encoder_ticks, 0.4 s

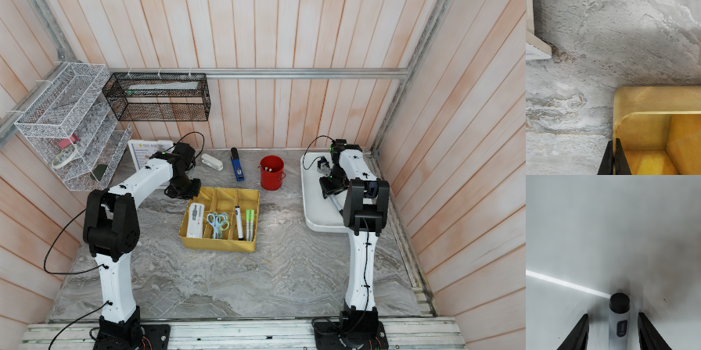R joints -4 140 121 -68 -2 -23, 484 -332 18, 4 4 -100, 33 -95 -2, 45. L joints -14 120 99 -57 -1 -9, 439 199 73, 19 -3 -98, -9 -100 1, 3. Camera -124 -59 878, 64 -1 -77, -1 -100 0
2007,3642,3428,1270,2030,1788,45,1890,3419,3177,1396,2038,1943,3

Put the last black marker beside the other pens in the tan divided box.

1998,3635,3402,1302,1993,1775,3,1887,3419,3170,1388,2032,1948,0
